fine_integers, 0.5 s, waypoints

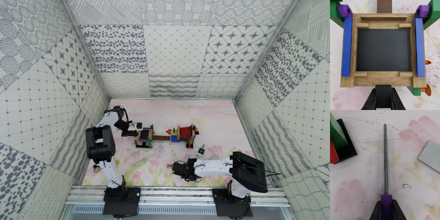R 171 -133 39, 56 -34 -76, -48 -87 4, 14. L 347 274 81, -1 -51 -86, -100 3 0, 20. Camera -95 65 906, 62 1 -78, 1 -100 0
17144,-13278,3940,26782,-6698,9817,1410,34739,27356,8146,18866,-19472,5211,1972

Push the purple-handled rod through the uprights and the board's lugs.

6482,-3421,14213,30978,-2833,7517,0,34745,27361,8157,18864,-19462,5194,8
